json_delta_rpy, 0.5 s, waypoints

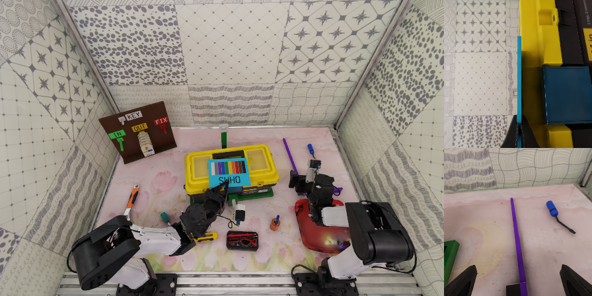R 393 -299 85, 92 0 -38, -2 -100 -7, 93. L 282 32 191, 87 -50 -3, -2 2 -100, 4. Camera -107 29 895, 62 2 -78, 0 -100 -2

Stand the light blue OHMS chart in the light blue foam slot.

{"right": {"position": {"x": -11.5, "y": 20.8, "z": 92.4}, "rotation": {"roll": -0.2, "pitch": -1.9, "yaw": 0.3}, "grip": 0.84}, "left": {"position": {"x": 7.8, "y": 42.5, "z": 84.0}, "rotation": {"roll": -5.4, "pitch": 8.0, "yaw": 3.7}, "grip": 0.00}}
